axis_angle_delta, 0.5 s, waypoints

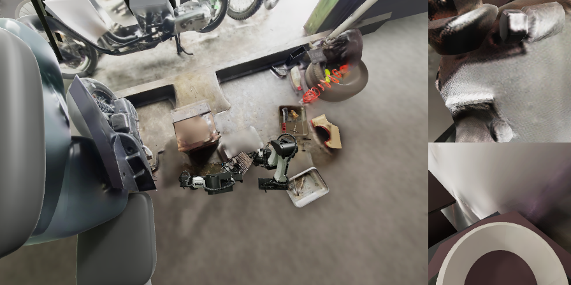R 207 -154 98, 26 64 -73, -55 -52 -65, 77. L 72 -6 114, 21 -27 -94, 57 -75 35, 80. Camera 73 141 1244, 22 1 -98, 3 -100 -1

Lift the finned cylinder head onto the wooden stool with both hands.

right position: 1.2 1.3 2.2; rotation: 0.88 -0.47 0.12 6.7; gripper: 3.6
left position: 1.4 1.0 0.7; rotation: 0.43 -0.88 0.21 6.2; gripper: 3.9
